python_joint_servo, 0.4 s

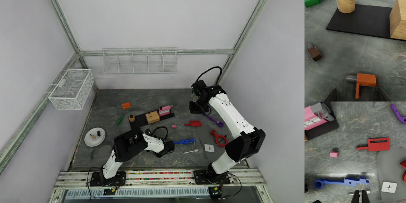R joints 17 95 98 -81 4 17, 326 -223 230, 23 -1 -97, -2 -100 1, 4. L joints -67 119 63 -44 -55 -102, 243 79 18, 71 42 -57, 50 -86 -1, 52. Camera -114 58 871, 64 -2 -77, -2 -100 1
right.servo_j([0.297, 1.651, 1.718, -1.413, 0.075, 0.296])
right.gripper.move(0.004)
left.servo_j([-1.170, 2.083, 1.101, -0.776, -0.967, -1.784])
left.gripper.move(0.052)

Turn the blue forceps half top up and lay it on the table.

left.servo_j([-1.177, 2.075, 1.113, -0.795, -1.001, -1.787])
left.gripper.move(0.053)
